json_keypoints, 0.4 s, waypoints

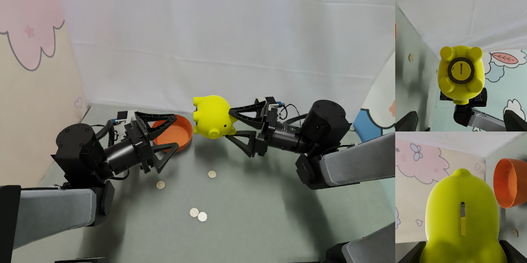R 306 -49 152, 36 93 -4, -9 -1 -100, 76. L 283 87 156, 50 -86 -6, 11 0 99, 92. Camera 3 49 561, 57 -4 -82, -4 -100 1
{"right": {"points": [263.4, -160.9, 157.0, 310.4, -48.5, 199.7, 301.8, -49.3, 104.5]}, "left": {"points": [222.1, 190.9, 163.1, 288.8, 87.4, 212.1, 276.6, 87.6, 100.5]}}

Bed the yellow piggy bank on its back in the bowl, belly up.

{"right": {"points": [263.6, -157.8, 158.0, 308.5, -45.2, 193.1, 299.9, -44.7, 115.4]}, "left": {"points": [222.0, 189.9, 163.1, 288.8, 86.4, 212.0, 275.8, 86.3, 100.5]}}
